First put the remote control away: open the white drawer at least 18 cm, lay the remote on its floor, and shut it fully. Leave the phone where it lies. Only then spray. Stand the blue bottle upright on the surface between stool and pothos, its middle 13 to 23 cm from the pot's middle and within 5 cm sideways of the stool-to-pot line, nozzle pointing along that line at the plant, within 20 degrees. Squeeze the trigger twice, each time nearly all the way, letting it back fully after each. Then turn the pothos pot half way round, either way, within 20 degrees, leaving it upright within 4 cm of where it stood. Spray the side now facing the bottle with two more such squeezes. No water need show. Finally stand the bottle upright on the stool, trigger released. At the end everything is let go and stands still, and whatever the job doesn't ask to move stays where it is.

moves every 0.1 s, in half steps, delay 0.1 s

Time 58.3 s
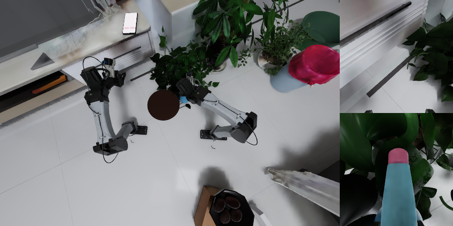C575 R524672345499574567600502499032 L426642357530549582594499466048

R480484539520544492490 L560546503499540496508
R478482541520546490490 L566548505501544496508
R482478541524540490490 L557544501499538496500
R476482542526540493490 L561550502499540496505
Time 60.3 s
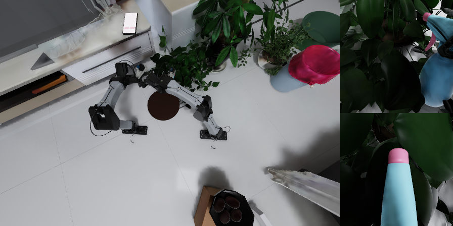C575 R498675355524576561592502460032 L465668363585542532537495407071

R529478520522508480490 L523500498507518495500
R529478520522506482490 L521500498507518495500
R529478520522506482490 L521502496505518495500
R529478520522506480490 L515502495505514495500
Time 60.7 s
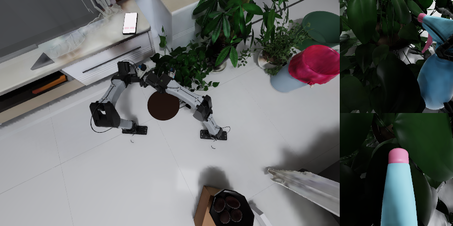C575 R498675355524576561592503460032 L467669364587541527531497405071

R531478518522506480490 L511498494503510494500
R531478520522506480490 L507496493503508494500
R531480518522506480490 L507496493503506494500
R531480518522506480490 L507496493503506494500
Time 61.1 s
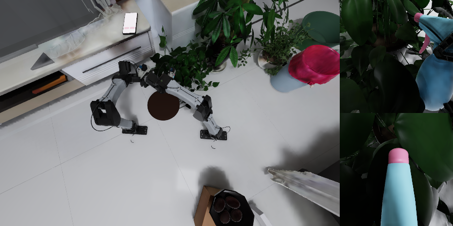C575 R498675355524576561592503460032 L468670364588541525528497404071

R531480518520506479490 L505496493501506496500
R533480517520506479490 L505498493501506496500
R533480519520506479490 L505498493501506496500
R533480519520506479490 L505498495501506494500
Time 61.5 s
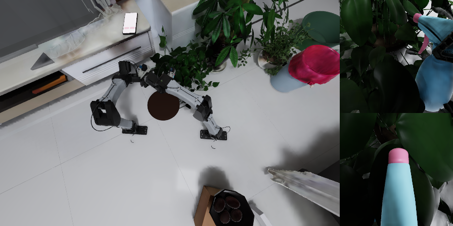C575 R498675355524576561592504460032 L468670364588540525528498404071

R533480519520506479490 L505496495501506494500
R533480517520506479490 L505496495501504496500
R533480519520506479490 L505498495501504496500
R531478518520506479490 L505498495501504496500
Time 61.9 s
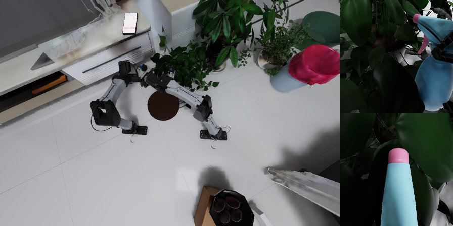C575 R498675355524575561592503460032 L468669364588540525528498404071

R530478516520506481490 L505498495501504496500
R530478516520506481490 L505498495501504496500
R528478515520506481490 L505498495501504496500
R528478515520506481490 L503498494
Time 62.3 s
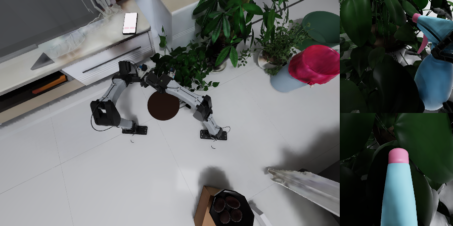C575 R498675355525575562591503460032 L469669364588540524528498404071

R528478515520506481490 L503500494
R528478515520506481490 L503502496
R528480515518506483490
R526480515518506483490 L501504496
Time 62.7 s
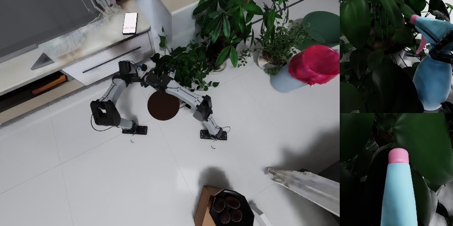C575 R499675356526574562591502459032 L469669364589539524527498404071

R524482515517506485490 L500504498
R522482514517504485490 L500504498
R522482514517504487490 L500504498
R522482514517504487490 L500504498
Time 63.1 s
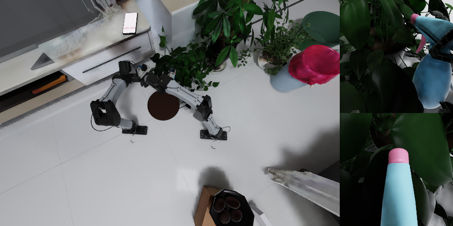C575 R499674356527574562591501459032 L469669364589539524527498404071

R522482514517504487490 L500504498
R520480514517504487490 L500504498
R520478514517504487490 L500504498
R519478516517504487490 L500504498
R519478516517504487490 L500504498
R529488520517506487490 L500504498
R536498525517506487490 L498504498
